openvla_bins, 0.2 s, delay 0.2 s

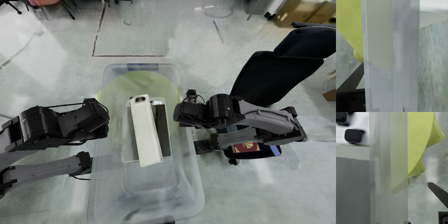R 76 26 548, -25 1 97, 97 -1 25, 23. L -269 72 496, -2 10 99, 99 -12 3, 22. Camera 1473, 8 -42 -90

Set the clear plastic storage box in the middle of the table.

118 97 138 131 127 126 0 119 98 139 131 127 129 0
